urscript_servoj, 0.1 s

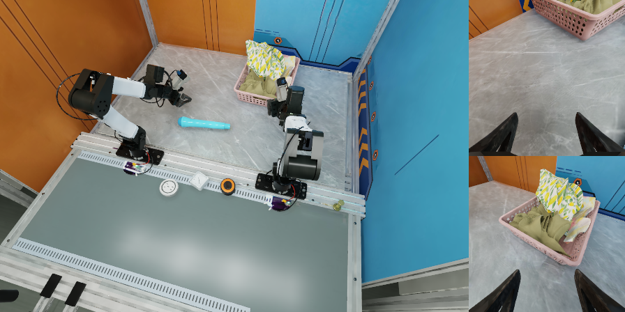R joints 7 61 25 9 -17 -13, 324 -215 137, 81 40 -44, 47 -88 7, 71. L joints -6 72 26 5 23 26, 317 207 77, 65 -46 -61, -64 -77 -10, 76. Camera -461 -240 888, 52 14 -84, 26 -97 0
servoj([0.1167, 1.0567, 0.4314, 0.1513, -0.3047, -0.2300]) # right
rq_move(59) # right
servoj([-0.1088, 1.2644, 0.4600, 0.0853, 0.3974, 0.4545]) # left
rq_move(46) # left

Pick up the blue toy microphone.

servoj([0.1927, 1.0340, 0.5235, -0.0458, -0.4445, -0.3461]) # right
rq_move(62) # right
servoj([-0.1353, 1.2102, 0.5357, -0.2005, 0.5469, 0.6469]) # left
